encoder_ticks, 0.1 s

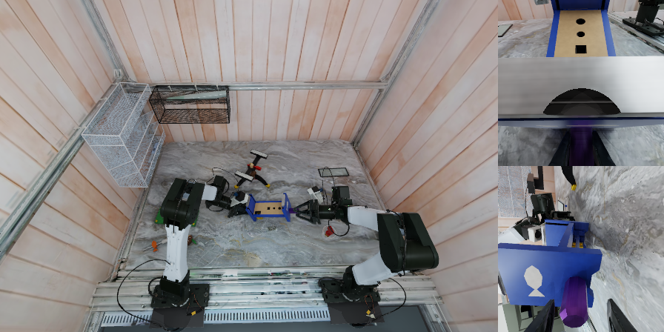R joints 1 89 33 -3 -65 28, 275 -149 84, 20 91 -36, 1 -37 -93, 49. L joints -16 126 67 -20 71 79, 320 49 20, -20 -93 -32, -98 21 0, 20. Camera -117 59 880, 63 -1 -78, -2 -100 0
2058,3061,2427,2008,1310,2365,49,1870,3479,2812,1821,2858,2941,20

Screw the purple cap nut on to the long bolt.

2016,3040,2467,1886,1289,2242,50,1870,3479,2812,1821,2858,2941,6
